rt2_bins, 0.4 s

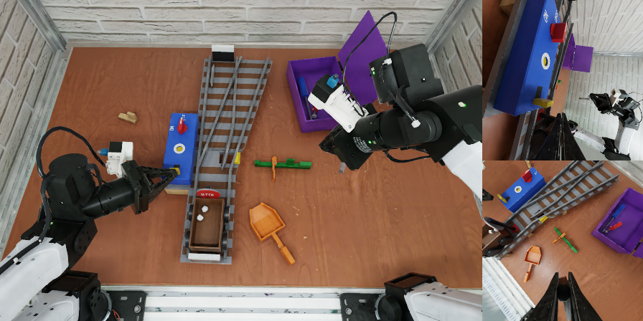R 280 -155 212, 32 41 -85, 72 -69 -6, 14. L 249 153 128, 52 -80 -31, 18 -25 95, 0. Camera -6 6 716, 44 0 -90, 1 -100 0

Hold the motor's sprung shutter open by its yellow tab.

0 128 165 132 130 124 131 255 128 128 128 128 128 128 255
